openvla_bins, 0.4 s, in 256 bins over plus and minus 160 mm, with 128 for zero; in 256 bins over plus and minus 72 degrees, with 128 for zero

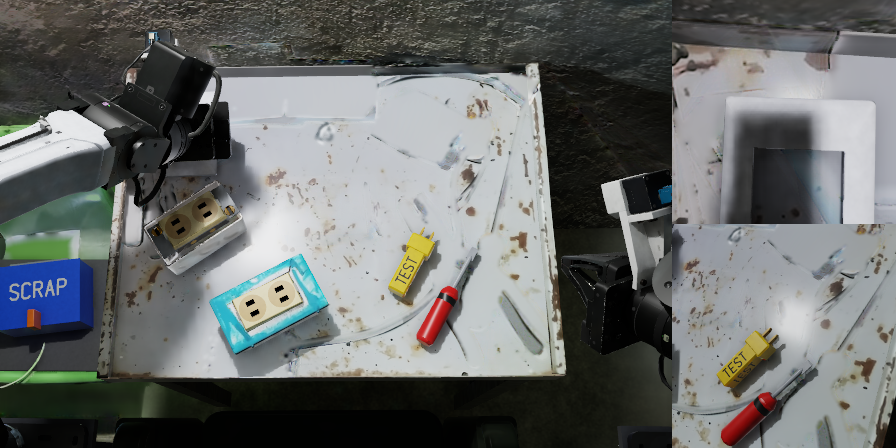R 223 40 677, -44 -32 84, 89 -22 39, 0. L -193 -121 913, -1 -20 98, 100 -5 0, 89. Camera 1504, -3 -31 -95

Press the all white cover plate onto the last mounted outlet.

128 128 128 128 128 128 0 128 127 136 128 128 128 244
